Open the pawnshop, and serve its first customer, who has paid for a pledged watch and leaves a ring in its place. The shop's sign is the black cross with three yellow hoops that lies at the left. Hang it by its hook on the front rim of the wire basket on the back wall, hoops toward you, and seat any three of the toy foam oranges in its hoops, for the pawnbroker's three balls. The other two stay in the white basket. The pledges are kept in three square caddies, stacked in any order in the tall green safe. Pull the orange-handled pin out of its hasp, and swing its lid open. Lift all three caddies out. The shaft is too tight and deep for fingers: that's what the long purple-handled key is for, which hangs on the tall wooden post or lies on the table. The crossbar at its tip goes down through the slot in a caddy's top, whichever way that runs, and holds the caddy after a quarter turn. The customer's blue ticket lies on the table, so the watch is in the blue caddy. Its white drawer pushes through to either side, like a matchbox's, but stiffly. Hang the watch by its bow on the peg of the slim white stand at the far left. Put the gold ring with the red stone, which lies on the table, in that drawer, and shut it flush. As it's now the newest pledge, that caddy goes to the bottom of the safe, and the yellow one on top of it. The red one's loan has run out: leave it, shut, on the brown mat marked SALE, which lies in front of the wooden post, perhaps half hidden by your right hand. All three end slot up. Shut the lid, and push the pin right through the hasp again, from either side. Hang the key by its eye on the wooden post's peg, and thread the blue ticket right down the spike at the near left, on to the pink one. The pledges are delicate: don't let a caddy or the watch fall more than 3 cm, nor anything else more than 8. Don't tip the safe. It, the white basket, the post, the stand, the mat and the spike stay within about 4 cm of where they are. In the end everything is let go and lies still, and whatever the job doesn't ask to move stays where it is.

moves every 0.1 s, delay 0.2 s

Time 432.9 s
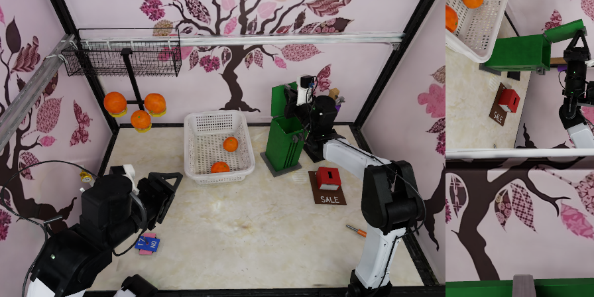C549 R554633437465493593594500535011 L471623335547542578538411525061

R514500469505500502500
R514504467504500501500
R512507467503499501500
R511512470
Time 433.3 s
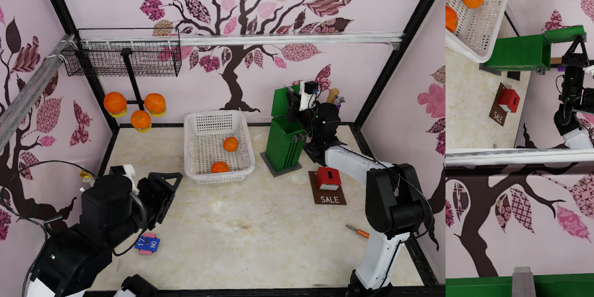C549 R556634431466487593594501534011 L471623335547542578538411525061

R511516471
R509522476499499499514
R507527480497499498513
R507528484495499498536
